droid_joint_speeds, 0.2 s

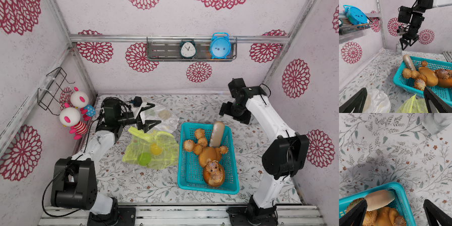R joints 9 107 104 -72 8 35, 403 -261 193, 28 -11 -95, -43 -90 -2, 89. L joints -5 86 55 15 66 16, 363 120 280, 31 -94 -11, -95 -31 -6, 91. Camera -127 61 885, 63 -1 -78, -1 -100 0

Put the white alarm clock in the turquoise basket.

[-0.25, 0.23, 0.25, 0.00, 0.11, 0.20, 0.03, 0.00, 0.00, 0.00, 0.00, 0.00, 0.00, 0.00]
